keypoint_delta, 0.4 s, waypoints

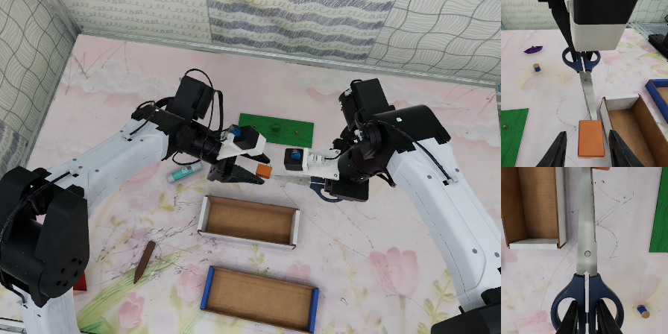R 158 641 210, -20 98 2, 14 1 99, 18. L 24 646 240, 88 39 -26, -27 -4 -96, 43. Camera 767, 1 94 35, 100 -1 0

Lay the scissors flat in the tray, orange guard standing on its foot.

R500500500501500506499500493 L499501499504501515496499486
